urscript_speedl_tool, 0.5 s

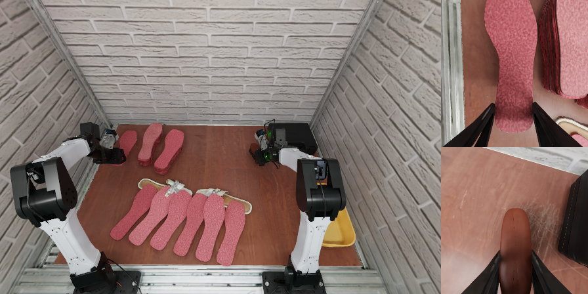R 197 752 563, -23 79 57, 93 0 37, 43. L -466 731 516, 3 91 40, 100 -3 -1, 57. Camera 802, 1 78 63, 100 -1 0

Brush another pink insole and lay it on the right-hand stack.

speedl(in_tool([0.000, 0.000, 0.000, 0.00, 0.00, 0.00]), a=5) # right
rq_move(177) # right
speedl(in_tool([-0.004, -0.001, 0.004, 0.00, 0.00, -0.01]), a=5) # left
rq_move(129) # left
